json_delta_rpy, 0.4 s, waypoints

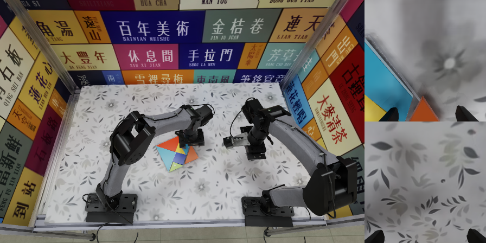R 204 -234 117, -1 0 -100, 100 9 -1, 92. L 252 -10 28, -5 -10 -99, 8 -99 10, 62. Camera -141 35 906, 51 0 -86, 2 -100 1

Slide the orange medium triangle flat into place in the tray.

{"left": {"position": {"x": -29.0, "y": 1.4, "z": 7.7}, "rotation": {"roll": 8.2, "pitch": -1.4, "yaw": 13.1}, "grip": 0.68}}
